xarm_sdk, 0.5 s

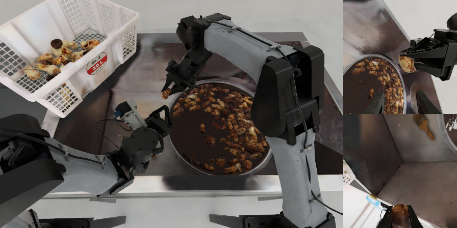R 401 -1 61, -21 57 -79, -38 -80 -47, 19. L 321 16 66, 91 -31 -26, 5 -56 83, 44. Camera 56 -4 552, 47 -2 -88, -2 -100 1
right.set_servo_cartesian([400.7, -1.2, 61.3, -149.1, 22.6, -12.3])
right.set_gripper_position(179)
left.set_servo_cartesian([320.5, 16.0, 65.9, 107.6, -29.9, 62.3])
left.set_gripper_position(406)

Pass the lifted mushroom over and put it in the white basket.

right.set_servo_cartesian([399.7, -2.1, 57.4, -149.6, 22.6, -12.2])
right.set_gripper_position(168)
left.set_servo_cartesian([320.9, 15.6, 71.8, 106.6, -29.4, 63.1])
left.set_gripper_position(402)
